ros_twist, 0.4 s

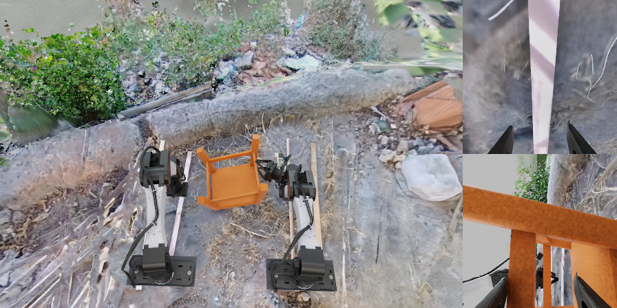R 525 -106 140, 52 85 -7, -2 -7 -100, 65. L 394 281 48, -5 0 -100, -3 -100 0, 51. Camera -126 -22 1330, 51 4 -86, 3 -100 -2

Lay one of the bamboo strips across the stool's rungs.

right_twist: {linear: {x: -0.020, y: -0.029, z: 0.001}, angular: {x: 0.02, y: 0.12, z: -0.05}}
right_gripper: {position: 0.066}
left_twist: {linear: {x: -0.016, y: -0.005, z: -0.090}, angular: {x: -0.01, y: 0.04, z: -0.02}}
left_gripper: {position: 0.050}
